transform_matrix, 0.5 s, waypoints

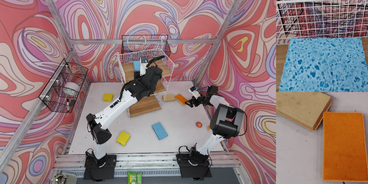R 413 -375 114, 55 40 -73, 57 -82 -2, 91. L 401 31 439, 96 17 -21, 17 -98 -2, 65. Camera -132 57 884, 64 -1 -77, -1 -100 0
right matrix: 0.608 0.570 0.554 0.413 0.407 -0.822 0.398 -0.375 0.682 -0.016 -0.731 0.114; gripper: 0.091
left matrix: 0.215 0.173 0.961 0.401 0.016 -0.985 0.174 0.031 0.976 -0.022 -0.215 0.439; gripper: 0.065

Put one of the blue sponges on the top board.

right matrix: 0.607 0.570 0.554 0.413 0.407 -0.822 0.399 -0.375 0.682 -0.017 -0.731 0.115
left matrix: 0.225 0.148 0.963 0.409 0.013 -0.989 0.149 0.033 0.974 -0.021 -0.224 0.433; gripper: 0.031
